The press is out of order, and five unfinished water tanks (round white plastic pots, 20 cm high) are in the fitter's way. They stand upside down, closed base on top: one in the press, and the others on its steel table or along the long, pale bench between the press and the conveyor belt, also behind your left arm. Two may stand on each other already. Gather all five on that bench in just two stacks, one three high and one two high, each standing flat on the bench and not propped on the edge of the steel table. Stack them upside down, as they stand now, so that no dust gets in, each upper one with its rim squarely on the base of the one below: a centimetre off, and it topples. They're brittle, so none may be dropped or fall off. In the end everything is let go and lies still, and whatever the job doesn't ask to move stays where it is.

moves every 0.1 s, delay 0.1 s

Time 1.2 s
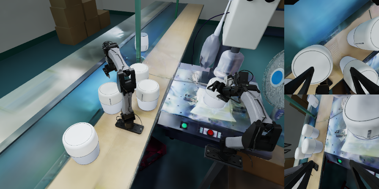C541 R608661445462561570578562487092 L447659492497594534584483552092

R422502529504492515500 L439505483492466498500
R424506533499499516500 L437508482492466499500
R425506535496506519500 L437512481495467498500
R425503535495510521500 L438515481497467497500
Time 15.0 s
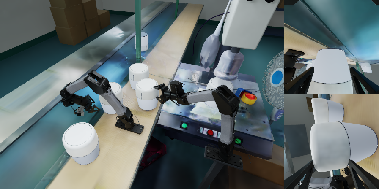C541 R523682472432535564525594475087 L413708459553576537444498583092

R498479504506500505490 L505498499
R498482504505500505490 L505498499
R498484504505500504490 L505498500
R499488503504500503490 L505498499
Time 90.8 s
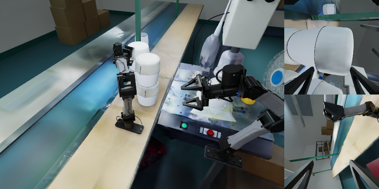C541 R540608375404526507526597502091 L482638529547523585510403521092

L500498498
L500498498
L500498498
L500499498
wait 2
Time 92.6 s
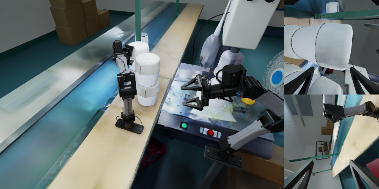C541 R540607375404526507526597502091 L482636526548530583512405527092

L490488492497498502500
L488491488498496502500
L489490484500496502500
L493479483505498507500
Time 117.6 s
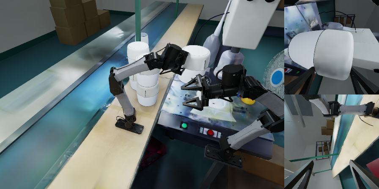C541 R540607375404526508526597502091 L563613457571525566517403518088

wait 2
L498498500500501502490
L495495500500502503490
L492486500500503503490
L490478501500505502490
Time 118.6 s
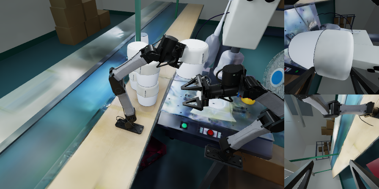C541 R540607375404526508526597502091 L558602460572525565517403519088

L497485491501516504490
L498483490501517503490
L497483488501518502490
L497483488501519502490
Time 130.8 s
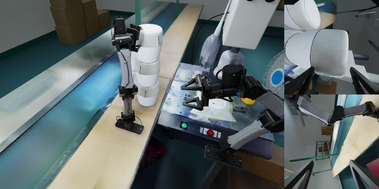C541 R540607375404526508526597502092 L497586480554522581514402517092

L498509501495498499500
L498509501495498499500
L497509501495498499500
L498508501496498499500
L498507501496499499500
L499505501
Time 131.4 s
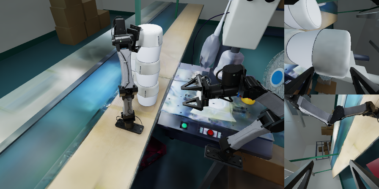C541 R540607375404526508526597502092 L497588480554523581513403519092

hold
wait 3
L500500498
L500500496499500500500
L499498495
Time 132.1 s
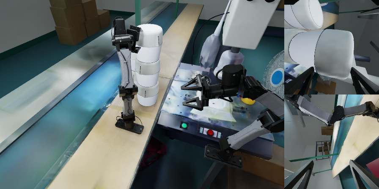C541 R540607375404526508526597502092 L496589480554525581513403521092

L498494495500498499500
L497493495502497499500
L497493496502497499500
L490495501501493499500
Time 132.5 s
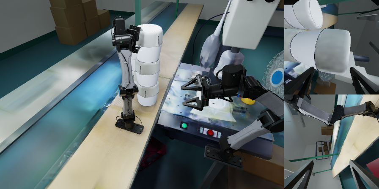C541 R540607375404526508526597502092 L496587478552524582513403520092

L484495504502490499500
L476496504502486499500
L470497507501484499500
L470494508502485500500
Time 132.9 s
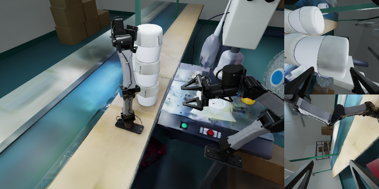C541 R540607375404526508526597502092 L490587479542524588509403522092

L473493508503487500500
L469495507502486500500
L462497506501483500500
L463499505501483500500
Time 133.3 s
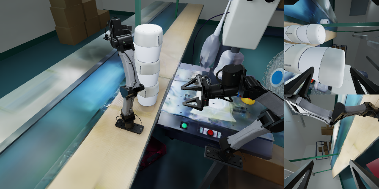C541 R540607375404526508526597502092 L479587480523523595505403523092

L471498499501485500500
L478498498501489500500
L480496498502490500500
L485496498502492501500
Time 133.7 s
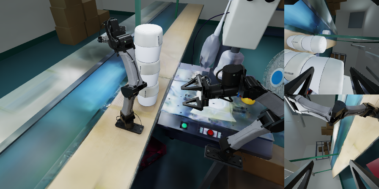C541 R540607375404526508526597502092 L469588480505524597500403524092

L490496498502494501500
L493495498502496501500
L494494498502496501500
L496494498502497501500
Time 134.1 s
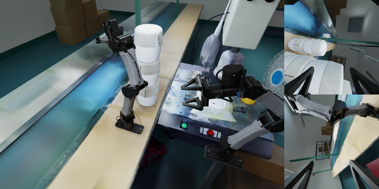C541 R540607375404526508526597502092 L465588480499525597498403525092

L498494499
L498495499
L499495500
L499495500
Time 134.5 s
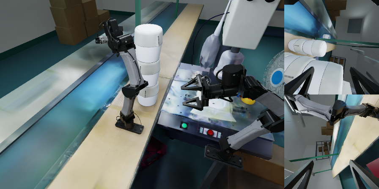C541 R540607375404526508526597502092 L465588479498524597498403524092

L499495500
L500495500
L500496500
L499497500
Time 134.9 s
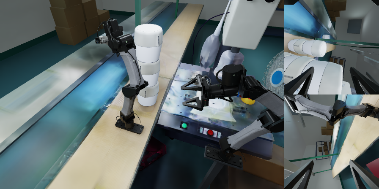C541 R540607375404526508526597502092 L465587479497524597497403524092

L499497501
L499497501
L500497500
L501497500
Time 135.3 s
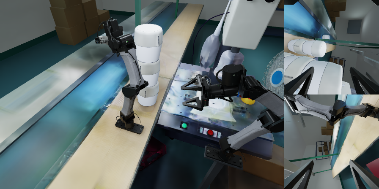C541 R540607375404526508526597502092 L465587479497524597497403524092

L500498500
hold
hold
hold
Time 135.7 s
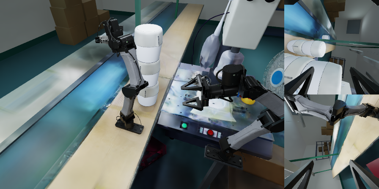C541 R540607375404526508526597502092 L465586479496523597498403523092

hold
hold
hold
hold
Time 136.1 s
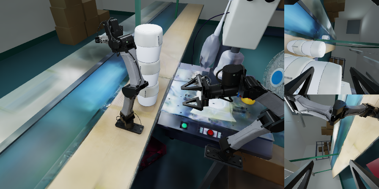C541 R540607375404526508526597502092 L464586479496523597498403523092

hold
hold
hold
hold
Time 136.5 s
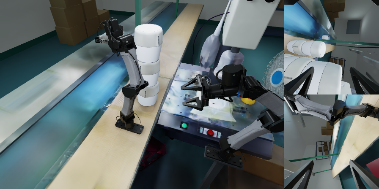C541 R540607375404526508526597502092 L464586479496523597498403523092

hold
hold
hold
hold
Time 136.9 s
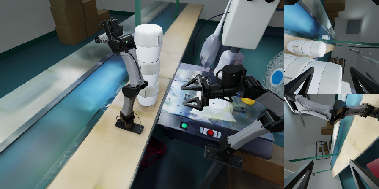C541 R540607375404526508526597502092 L464586479496523597498403523092

done
